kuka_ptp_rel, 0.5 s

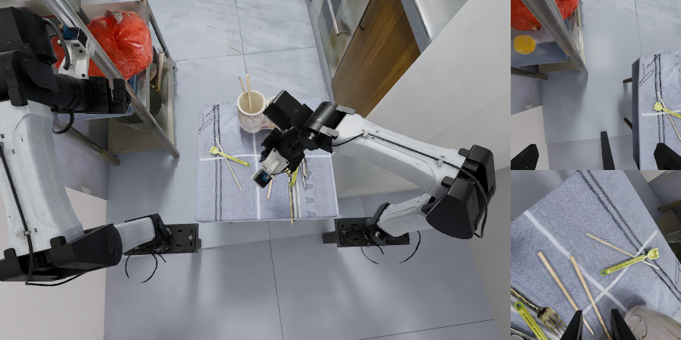R joints 51 91 72 -52 -19 -88, 181 0 147, -6 44 -89, 63 71 31, 25. L joints 12 77 97 -83 5 12, 281 353 310, 46 1 -89, -2 -100 -2, 95. Camera -43 43 804, 30 -2 -96, -4 -100 1

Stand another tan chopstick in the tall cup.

R: PTP_REL {A1 10.08, A2 10.21, A3 0.24, A4 -0.59, A5 12.50, A6 -8.69}
R: GRIP(25.7)
